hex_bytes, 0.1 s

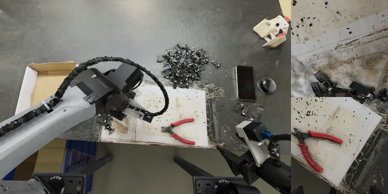R 244 403 -11, -32 78 54, 87 0 50, 69. L -71 494 115, 12 99 6, -45 11 -89, 14. Camera 571, 0 95 30, 100 0 0

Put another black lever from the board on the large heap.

80080080080080080040B83878A81D844834799FFF
